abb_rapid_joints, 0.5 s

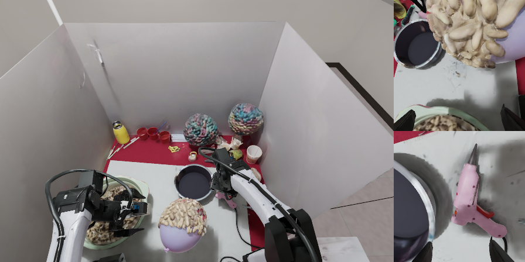R joints 18 85 59 -52 5 36, 284 -150 91, 22 -1 -97, -31 -95 -6, 59. L joints 10 58 56 -85 42 103, 158 147 193, 16 -64 -75, -98 -2 -20, 91. Camera -60 -24 861, 65 -3 -76, -3 -100 1
T_ROB_R: MoveAbsJ [18.1,84.9,59.0,-52.1,4.6,36.1], vmax, fine, tool0;
T_ROB_R: g_MoveTo 59.2;
T_ROB_L: MoveAbsJ [10.4,58.4,55.9,-84.7,41.5,102.8], vmax, fine, tool0;
T_ROB_L: g_MoveTo 90.9;

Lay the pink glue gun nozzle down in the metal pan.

T_ROB_R: MoveAbsJ [18.2,92.9,65.5,-54.1,11.5,48.2], vmax, fine, tool0;
T_ROB_R: g_MoveTo 58.3;
T_ROB_L: MoveAbsJ [10.4,58.4,55.9,-84.7,41.7,102.8], vmax, fine, tool0;
T_ROB_L: g_MoveTo 91.8;
